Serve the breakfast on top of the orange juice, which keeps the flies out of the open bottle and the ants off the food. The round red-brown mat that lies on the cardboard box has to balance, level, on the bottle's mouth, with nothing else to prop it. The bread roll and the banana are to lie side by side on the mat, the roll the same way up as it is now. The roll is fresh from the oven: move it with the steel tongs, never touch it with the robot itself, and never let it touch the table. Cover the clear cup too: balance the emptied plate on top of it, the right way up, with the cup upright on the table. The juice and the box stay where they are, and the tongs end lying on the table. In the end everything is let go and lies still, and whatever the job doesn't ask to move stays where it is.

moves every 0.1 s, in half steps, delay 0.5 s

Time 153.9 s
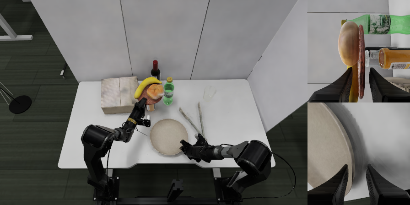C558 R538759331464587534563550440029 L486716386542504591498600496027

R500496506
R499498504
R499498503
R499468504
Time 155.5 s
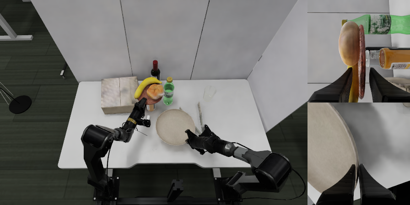C558 R544744339468587538554549432005 L486716386542504591498600497027

R546466565504522499496
R534476550504516499496
R534476550502516499496
R541476556502516499496
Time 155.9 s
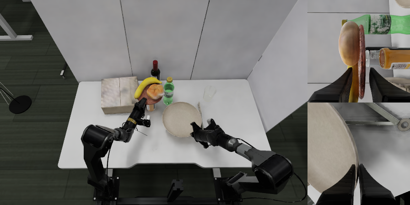C558 R551740348474587542546549426005 L486716386542504591498600497027

R548472567502520499496
R535476552504514499496
R537478551504514499496
R543478558502516499496
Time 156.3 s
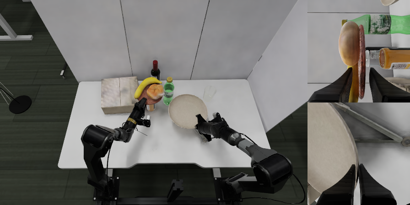C558 R558736357479587545537550422005 L486716386542504591498600497027

R551476568502520499496
R538480553504516499496
R538482553504516499496
R544484560502518499496
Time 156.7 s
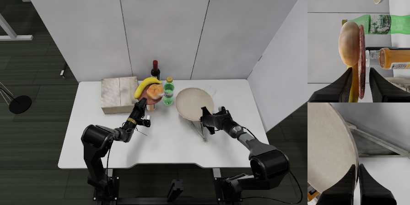C558 R564733366483587547529550418005 L486716386542504591498600497027

R550484566502520499496
R541486552502516499496
R535488544504514499496
R529490539502512499496
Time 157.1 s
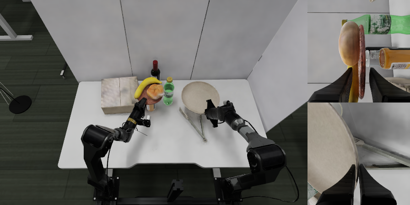C558 R571731375488587548520550416005 L486716386542504591498600497027

R526488538504510499496
R523488533504508499496
R519488528504506499496
R516488524504506499496
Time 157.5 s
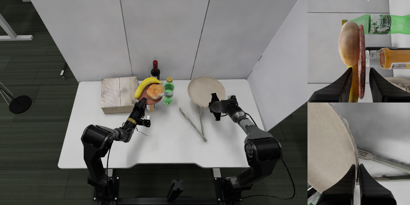C558 R578731384493587549511549414005 L486716386542504591498600497027

R515488521504506499496
R514488519504506499496
R514488519
R513488521504504499496
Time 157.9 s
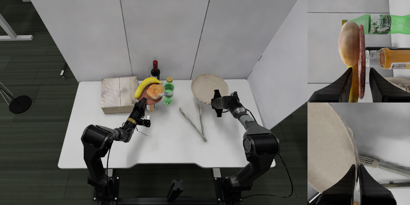C558 R582731389495587549506549413005 L486716386542504591498600497027

R509488516
R505488511
R504488505
R502488506
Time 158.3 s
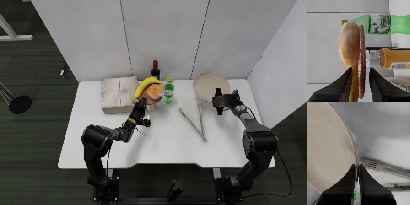C558 R584731391497587549503549413005 L486716386542504591498600497027

R502488506
R502488506
R501492504
R501494502
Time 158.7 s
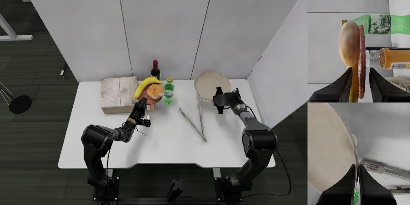C558 R585731393497587549502549413005 L486716386542504591498600497027

R500496500
hold
R498496501
hold
hold
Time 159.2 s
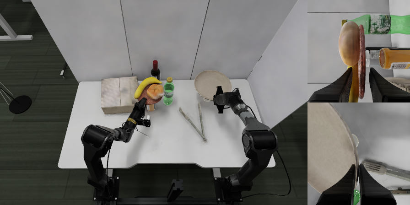C558 R586730393498587550502550413005 L486716386542504591498600497027

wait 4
R501514496496500499496 L500500500500500500519
R499528490494500500496 L500500500500500500519
R499534490 L500500500500500500509
R500538492
R501532496 L488500476496500501500
R499524498 L477500453493500504500
R499518498498500501528 L468494432491500505500
R499516498498500501528 L466490425491500505500
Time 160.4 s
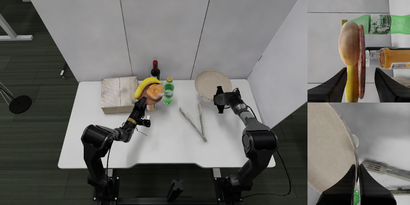C558 R586731393498587549502549413005 L486716386542504591498600497045

R499516496497500499519 L474492445495500504500
R498518492 L474490445495500504500
R500518492 L470486438
R500518492 L466484425497500503500
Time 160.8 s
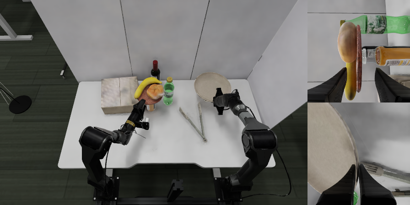C558 R586733392498587549502549413013 L483717380542507590497600493045

R498514494 L474490445
R499490484 L487494471
R500466475 L495496491
R500452454 L499498496
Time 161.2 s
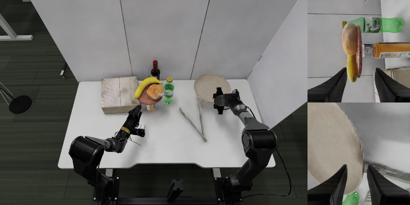C558 R586732393498587550502550413032 L478715369542510590495599491045

R501450443
R502460445
R501470449
R501478456
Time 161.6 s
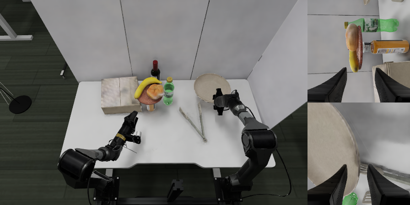C558 R586733391498587549502549413032 L475714363542511590495599490045

R501482462
R503484468
R502486472
R500488475
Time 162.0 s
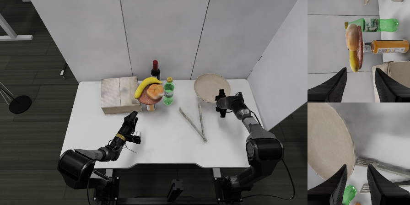C558 R586725384498587549502549413032 L475713363542511590495599490045

R500490475
R500490475
R501490477
R501492483
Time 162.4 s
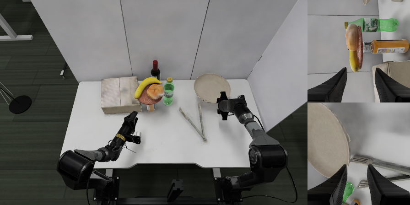C558 R586723379498587549502549413032 L475713362542512590494599490045

R500494487
R499496490
R500496492
R500496492
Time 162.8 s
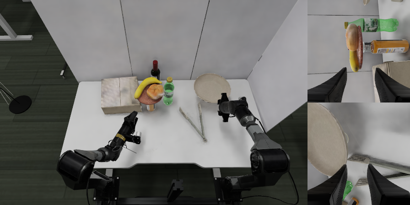C558 R586722376498587549502549413032 L475713362542512590494599490045

R500496492
R500498494
hold
hold
hold
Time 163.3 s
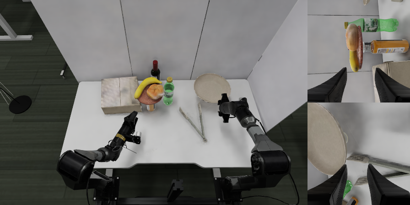C558 R586721375498587549502549413032 L475713362542512590494599490045

hold
hold
hold
hold
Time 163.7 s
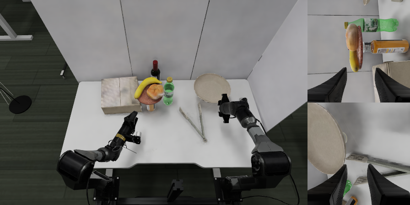C558 R586721375498587549502549413032 L475713362542512590494599490046

hold
hold
hold
hold
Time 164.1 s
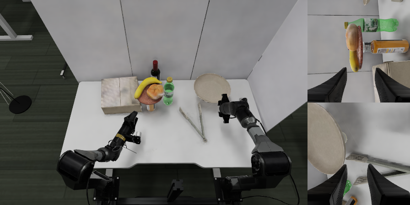C558 R586721374498587549502549413032 L475713362542512590494599490046

hold
hold
hold
hold
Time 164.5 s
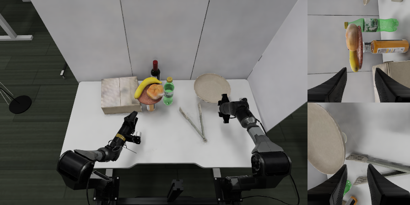C558 R586721374498587548502549413032 L475713362542512590494599490046

done
